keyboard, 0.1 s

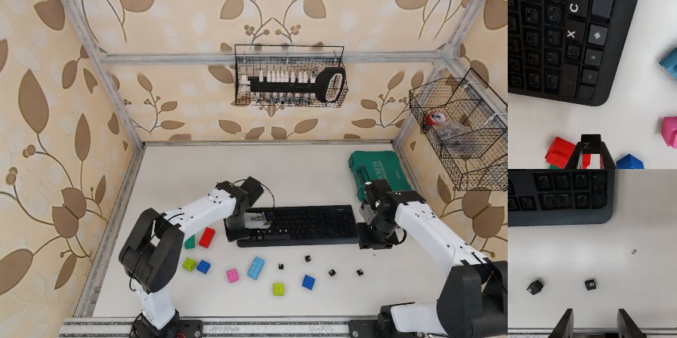R 336 801 343, 0 100 -1, 100 0 -1, 36. L -66 828 397, -3 100 7, 22 7 -97, 14. Camera 905, -1 78 63, 100 1 0

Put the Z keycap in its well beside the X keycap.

L> d4 w2 i1 q4 x14
